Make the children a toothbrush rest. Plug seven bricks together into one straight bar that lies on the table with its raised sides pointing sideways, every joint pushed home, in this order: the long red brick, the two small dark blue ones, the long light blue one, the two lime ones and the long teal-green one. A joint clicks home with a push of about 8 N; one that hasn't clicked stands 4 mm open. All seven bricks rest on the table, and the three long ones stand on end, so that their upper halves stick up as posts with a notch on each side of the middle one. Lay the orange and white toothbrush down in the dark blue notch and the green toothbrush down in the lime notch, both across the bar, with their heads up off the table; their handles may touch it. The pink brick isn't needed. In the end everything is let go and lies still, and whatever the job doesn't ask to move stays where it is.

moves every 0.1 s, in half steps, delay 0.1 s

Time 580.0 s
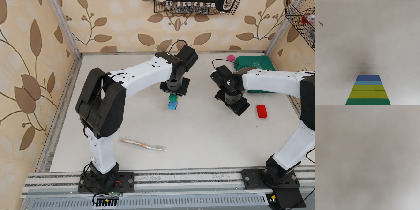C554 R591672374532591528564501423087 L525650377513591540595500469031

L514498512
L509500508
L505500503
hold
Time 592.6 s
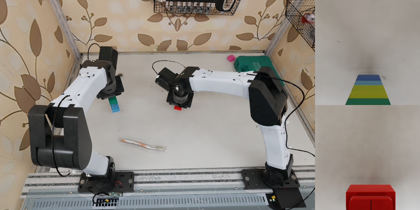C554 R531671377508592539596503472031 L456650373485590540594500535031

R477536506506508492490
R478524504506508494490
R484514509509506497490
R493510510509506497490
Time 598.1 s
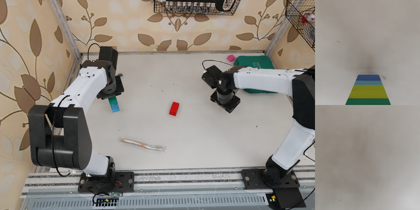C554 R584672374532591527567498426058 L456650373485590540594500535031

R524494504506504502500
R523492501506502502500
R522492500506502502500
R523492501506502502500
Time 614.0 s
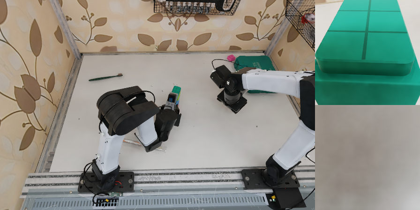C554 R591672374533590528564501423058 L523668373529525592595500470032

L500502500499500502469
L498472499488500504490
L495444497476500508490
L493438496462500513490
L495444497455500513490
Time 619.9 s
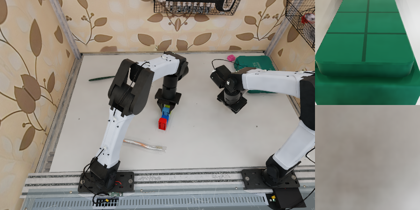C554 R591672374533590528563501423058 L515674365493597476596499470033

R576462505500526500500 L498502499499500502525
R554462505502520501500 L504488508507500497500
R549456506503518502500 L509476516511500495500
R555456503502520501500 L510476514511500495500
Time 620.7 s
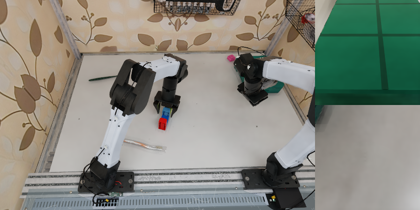C554 R612664376539590517542500409058 L514675364491596473596500470059

R571452502502526501500 L504494508
R555460500502520501500 L502500504
R524474499502508501500
R501486496
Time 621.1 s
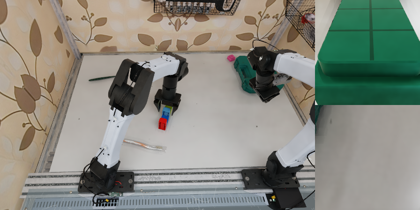C554 R622659376541590513530500404058 L515674365493597476596499471059

R495490497 L500476500509500497500
R496490499 L500452500522502493500
R496490499 L500430500530500491500
R494490501 L496422502535500490500
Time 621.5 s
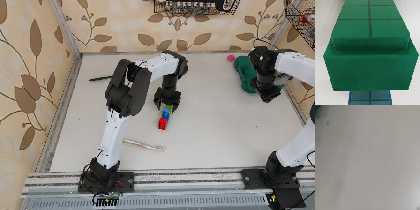C554 R623658376541590512529499404058 L515672366495598479596499470059

R494492501 L478444522529510495500
R496496502 L454470537519520501500
L449494541510524507500
L434508550509528508500
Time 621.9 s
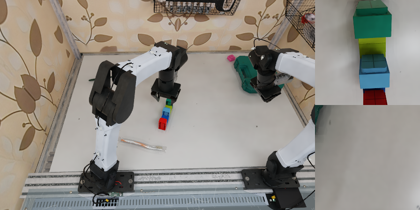C554 R622657376541590513530500405058 L512657368501600498594498466059

L433508554510532507500
L431508557511534505500
L427508560511536505500
L427508560512538503500
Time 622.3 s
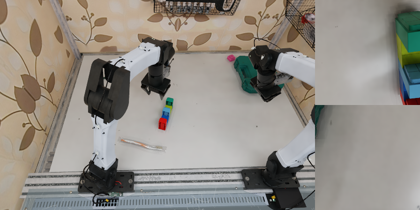C554 R622657376541590513530500405058 L502657376500600502589501455059

L431508557512540503500
L431508557512540503500
L432508558512540503500
L434508559511540505500
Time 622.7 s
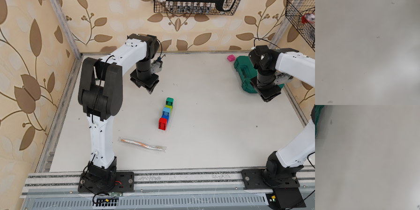C554 R622657376541590513530500405058 L490657385500600507581504442059

L434508564512540503500
L436508568512540503500
L436512571512540503500
L436520571509540504500
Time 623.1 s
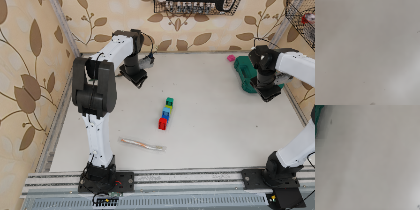C554 R622657376540590513530500405058 L478655393500599514571510431059

L437528569508540503500
L441530567506540502500
L443528568507540500500
L443526568508542498500
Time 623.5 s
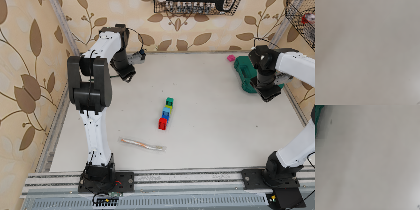C554 R622657376540590513530500405058 L467655402500598520559516421059

L446526567507540497500
L444528566507542497500
L445530564507540497500
L451534556504540498500
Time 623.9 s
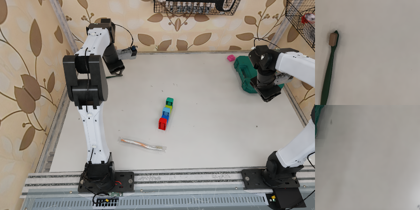C554 R622657376540590513530500405058 L455654412503597526546522414059

L469536539499532497500
L479544532498528496500
L486548524496526495500
L485552523497522493500
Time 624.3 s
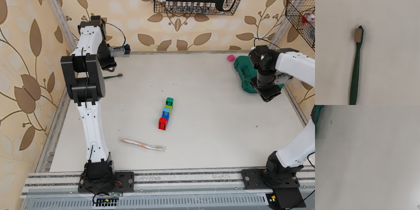C554 R622657376540590513530500405058 L448654419505596529533526409059

L483552522497518493500
L485548519497516493500
L491544521499514494500
L495542518499514494500
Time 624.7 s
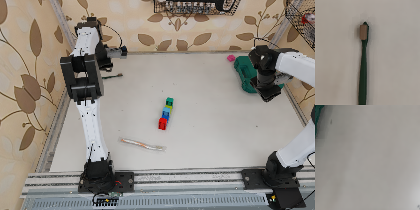C554 R622657376540590513530500405058 L445657421507595529527527407059

L495542518499512494500
L492544519500512493500
L492544519498510492500
L494542516497506493500
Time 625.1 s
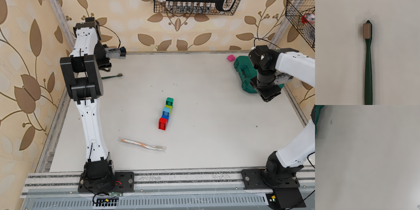C554 R622657376540590513530500405058 L444658422508595530522528407059

L500538514497506493500
L504538508496504492500
L506536506496504492500
L506538506496502492500
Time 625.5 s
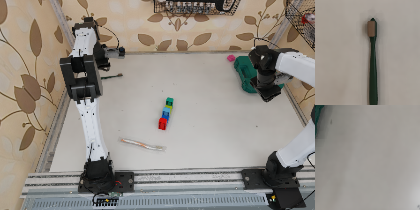C554 R622657376540590513530500405058 L442658424508595531521529406059

L506540506496502492500
L504534505494502494500
L502522504
L501506503
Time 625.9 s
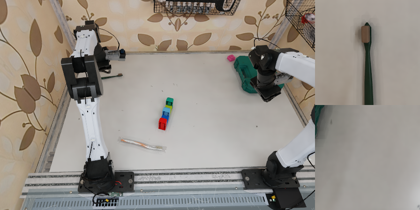C554 R622657376540590513530500405058 L443663424511595528521525406059

L500494500
L499492502
L499492502
L499494502
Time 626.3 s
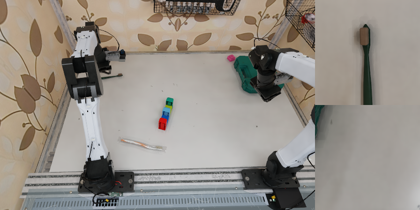C554 R622657376540590513530500405058 L443663424512595528521525405059

L500496500
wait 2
L475514498500500500491
L449530497497500501491
L446532498497498501494
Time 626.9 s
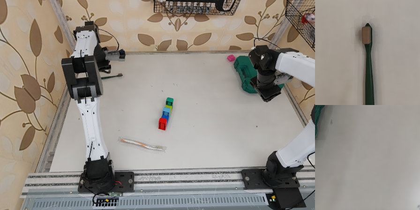C554 R622657376540590513530500405058 L443663425512595528520526405056

L438548500496498499489
L441556502496502499490
L456550505496504499495
L461552505496504499493
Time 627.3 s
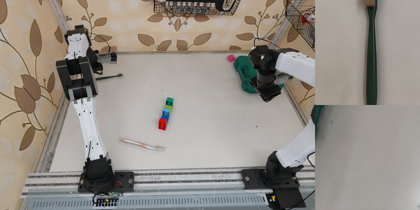C554 R622657376540590513530500405058 L431668424511595528523525406041

L469548503497504498493
L476548501
L483548501
L489546505
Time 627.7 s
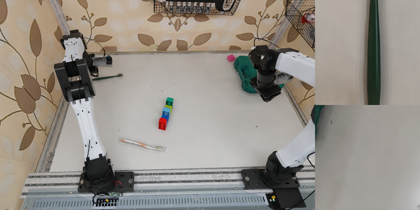C554 R622657376540590513530500405058 L425674425512596527522524405035

L497542508
L502532508
L501532506
L502532504
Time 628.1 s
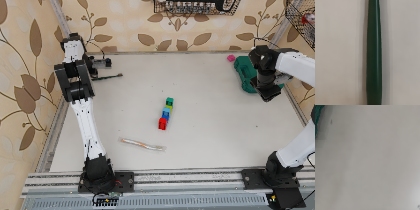C554 R622657376540590513530500405058 L424677425512596527521524405035

L502534504
L502538504
L504542501
L504540498
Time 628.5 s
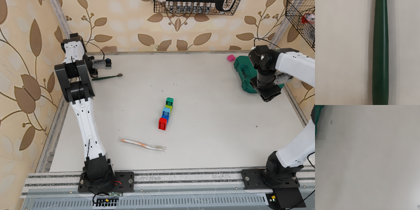C554 R622657376540590513530500405058 L423679427512595528521525406035

L505532496
L505526496
L505524496
L505524496
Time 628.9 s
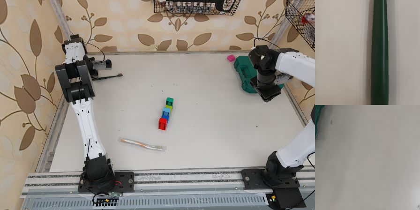C554 R622657376540590513530500405058 L423680427512595528521525406035

L506524494
L506524494
L504518493
L503514495
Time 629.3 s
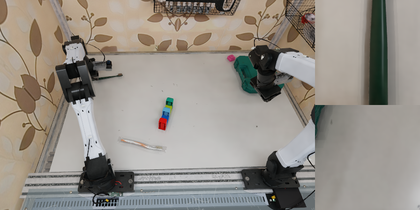C554 R622657376540590513530500405058 L423681427512595527521525405035

L504506498
hold
hold
hold
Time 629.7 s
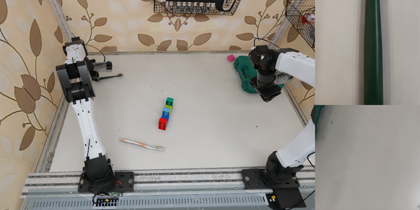C554 R622657376540590513530501405058 L423683426513596526521523405035

L503502499500500500483
L503504499500500500483
L501504498500500500473
L500500500500500500481
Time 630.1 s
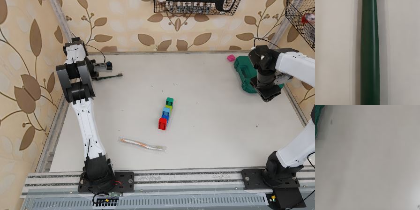C554 R622657376540590513530501405058 L423684426513596526521523405016

L500500500499500502487
L500500500499500502487
L498500499499498502487
L498470496502498501490
L499442494503498502490
L505412489506500502490
L513386484508500503490
L537364477509500504490
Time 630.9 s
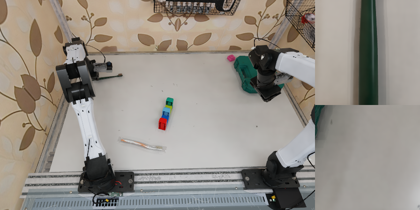C554 R622657376540590513530501405058 L424684425513596525521522405013

L560354470511498505490
L578372463508498503490
L581394460505498503490
L564422465
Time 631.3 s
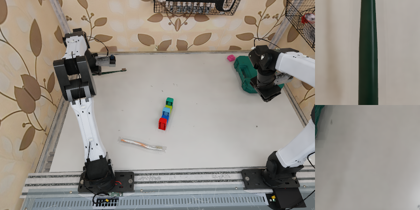C554 R622657376540590513530501405058 L433668420514596526520523405013

L557442461502500504490
L558450459502506504490
L563450455504510505490
L542446473508506506490
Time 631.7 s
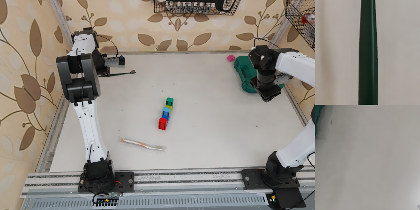C554 R622657376540590513530501405058 L445665413516597520516518403013

L547448476510508507490
L551452474510508507490
L564458461506510506490
L547456473508508506490
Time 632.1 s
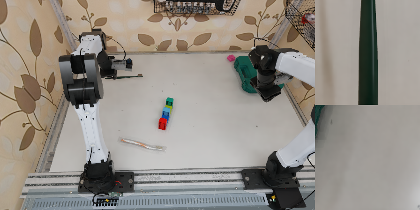C554 R622657376540590513530501405058 L455664407517597518509517402013

L550454475509508504490
L550458471509508504490
L560462460507510504490
L546460471507506504490
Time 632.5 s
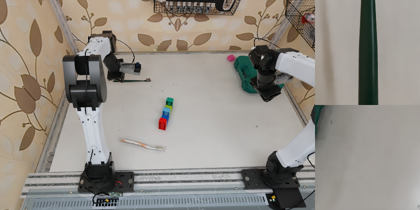C554 R622657376540590513530501405058 L465663402518597515502515401013

L552458472508508503490
L552460469508508503490
L559464458505510503490
L544462469508506503490
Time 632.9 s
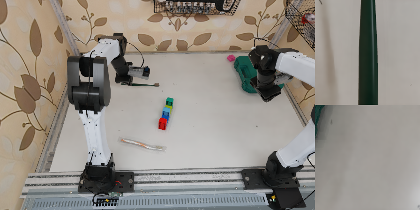C554 R622657376540590513530501405058 L475663396519597512494513401013

L550462471508508503490
L551464467508508503490
L563466460505510503490
L547466469506506502490
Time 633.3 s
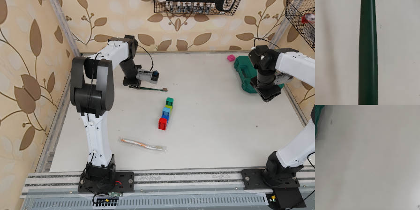C554 R622657376540590513530501405058 L485662390520598509487512402013

L549466470506506502490
L549470463504506501490
L554470459503508502490
L547470466506508502490
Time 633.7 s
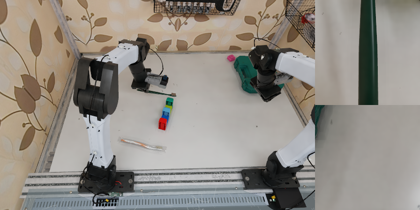C554 R622657376540590513530501405058 L495662385520598506480510403013

L539476471506506502490
L525482476506502502490
L521484483506502502490
L518482488509502501490
